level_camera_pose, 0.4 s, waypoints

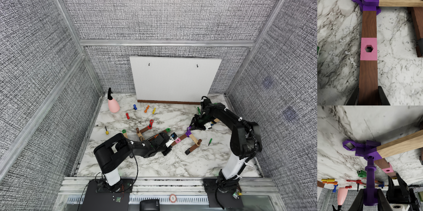R 224 789 452, -52 86 -2, 5 1 -100, 19. L 79 867 359, 57 73 37, 55 0 -84, 26. Camera 886, 0 77 64, 100 0 0
R556697363448586498505501400019 L520717340557573537555500416026

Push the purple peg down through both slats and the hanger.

R556699363448586498505501400006 L519718341555574538556501417000
